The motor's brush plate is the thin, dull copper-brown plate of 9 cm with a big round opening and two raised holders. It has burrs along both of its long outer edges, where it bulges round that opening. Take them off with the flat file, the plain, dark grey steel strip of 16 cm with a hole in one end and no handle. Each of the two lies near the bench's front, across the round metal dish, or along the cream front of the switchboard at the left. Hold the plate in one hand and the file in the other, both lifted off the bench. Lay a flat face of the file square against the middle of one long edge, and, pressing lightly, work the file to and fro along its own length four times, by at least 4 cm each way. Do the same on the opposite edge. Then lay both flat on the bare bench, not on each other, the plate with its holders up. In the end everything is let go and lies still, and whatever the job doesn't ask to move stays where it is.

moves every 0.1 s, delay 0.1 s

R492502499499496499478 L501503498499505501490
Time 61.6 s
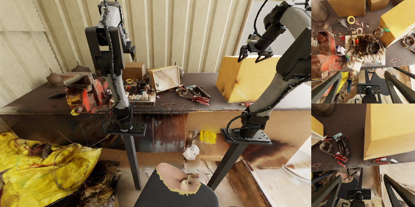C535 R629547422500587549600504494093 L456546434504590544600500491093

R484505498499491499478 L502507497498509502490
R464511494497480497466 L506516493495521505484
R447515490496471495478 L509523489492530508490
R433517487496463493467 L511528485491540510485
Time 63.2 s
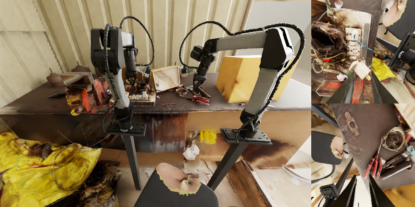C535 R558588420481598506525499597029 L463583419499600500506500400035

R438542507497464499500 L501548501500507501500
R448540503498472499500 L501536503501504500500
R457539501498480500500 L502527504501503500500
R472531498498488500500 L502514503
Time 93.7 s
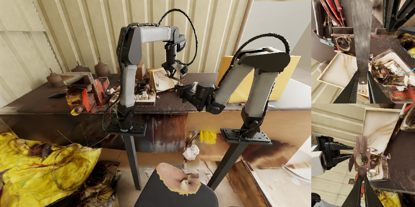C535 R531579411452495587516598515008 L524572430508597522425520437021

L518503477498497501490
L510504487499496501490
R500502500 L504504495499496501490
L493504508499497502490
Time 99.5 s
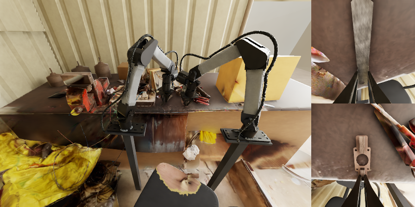C535 R552618415494598516600504509008 L516619427496599490583498444021

R506503500501501497493 L494506497
R505503499500501497493 L497503499
R503501500 L498502500
R502501500 L498502500
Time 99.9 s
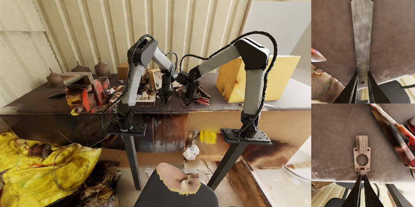C535 R553619415496598517600502509008 L515620426495599489584498445021

L498501500
L498501500
L498501500
L498501500
L498501501
L498501501
L498501501
L498501500
L498501501
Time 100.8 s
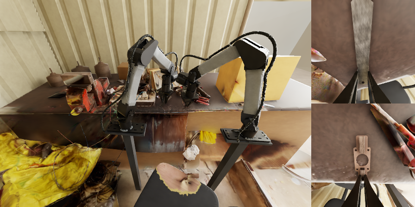C535 R553619415497599517600501509008 L515620426495599489584498445021

R499499501 L498501500
R499499501 L498501500
R499499501 L498501500
R499499501500500500519 L498501500500500501514
R499499500500500500519 L498501500500500501514
R499500500500500500515 L498501500500500501512
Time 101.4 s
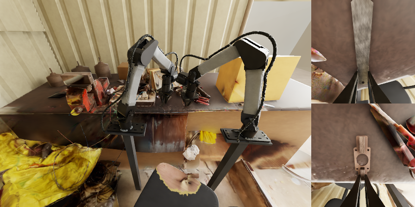C535 R553619416497598517600501508018 L515620426495599490583499445027

L498501500
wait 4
R500498499 L499500500
R501497499 L499498500
R501487499 L498489500
R500478500 L498479499
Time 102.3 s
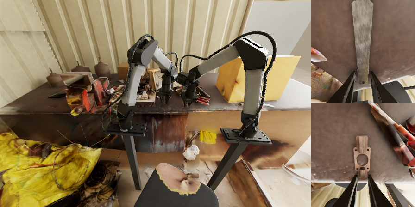C535 R553619415498599517600501508025 L515620426495599490583499445034

R506460497 L491461497
R513446494 L489444495
R526435487 L481429492501499496500
R536431484 L474421488501500494500
